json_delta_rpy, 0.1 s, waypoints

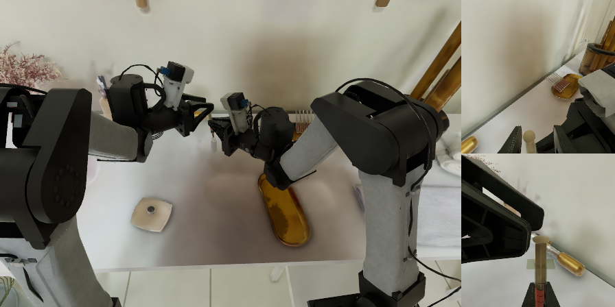R 445 23 108, 70 72 -6, 72 -70 0, 9. L 443 40 169, 49 -86 -12, -86 -50 11, 30. Camera -45 57 558, 64 -11 -76, -13 -99 4

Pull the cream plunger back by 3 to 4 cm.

{"right": {"position": {"x": -0.4, "y": 0.2, "z": -0.3}, "rotation": {"roll": -0.1, "pitch": 0.1, "yaw": 0.0}, "grip": 0.00}, "left": {"position": {"x": 9.4, "y": -3.1, "z": -10.6}, "rotation": {"roll": -0.8, "pitch": 2.0, "yaw": 0.9}, "grip": 0.32}}
